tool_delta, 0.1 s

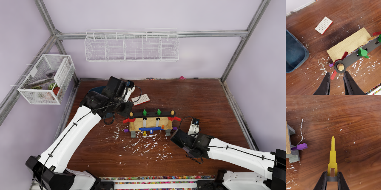R 252 780 344, 24 73 64, 96 -7 -28, 15. L -75 606 418, 29 82 50, 87 0 -50, 24. Camera 886, 0 78 63, 100 0 0

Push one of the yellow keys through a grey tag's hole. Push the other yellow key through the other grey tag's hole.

R455489485513507508485 L500500500500500500499
